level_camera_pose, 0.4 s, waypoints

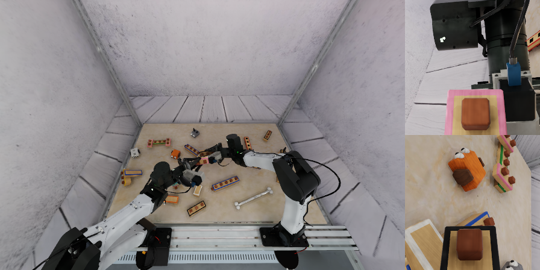R 28 666 436, -86 42 28, -20 -79 58, 31. L -14 551 311, 81 8 57, 21 88 -43, 31. Camera 784, 0 76 65, 100 0 0
R507666359414542528480421558031 L496638328581508557521588457031

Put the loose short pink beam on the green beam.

R508668359415544528480422559000 L497635327583505556523589459000
